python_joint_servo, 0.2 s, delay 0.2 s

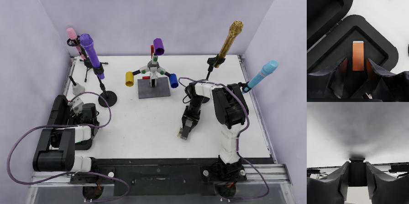R joints 17 121 76 -65 -16 37, 231 -159 20, -40 17 -90, -38 -92 -1, 32. L joints -1 81 18 24 -38 -27, 293 396 41, 61 61 -51, 70 -71 0, 41. Camera -157 12 948, 51 1 -86, -1 -100 -1
right.servo_j([0.300, 2.115, 1.319, -1.139, -0.287, 0.653])
right.gripper.move(0.032)
left.servo_j([-0.010, 1.418, 0.314, 0.411, -0.658, -0.467])
left.gripper.move(0.041)

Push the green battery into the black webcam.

right.gripper.move(0.001)
left.servo_j([0.152, 0.981, 0.412, -0.171, -0.339, -0.236])
left.gripper.move(0.042)
